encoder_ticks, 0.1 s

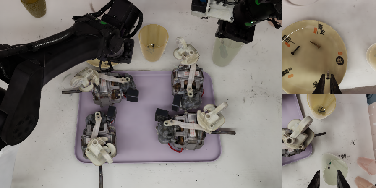R joints 10 108 101 -59 -12 -67, 440 -198 185, 34 26 -90, 93 -24 28, 26. L joints -31 128 97 -34 -14 -18, 471 68 42, 47 1 -88, -16 -98 -9, 8. Camera -2 1 728, 44 -1 -90, -1 -100 0
2162,3281,3200,1374,1915,1289,26,1693,3509,3155,1666,1890,1849,8

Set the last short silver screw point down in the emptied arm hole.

2162,3281,3200,1374,1915,1289,26,1677,3455,3177,1621,1852,2006,3
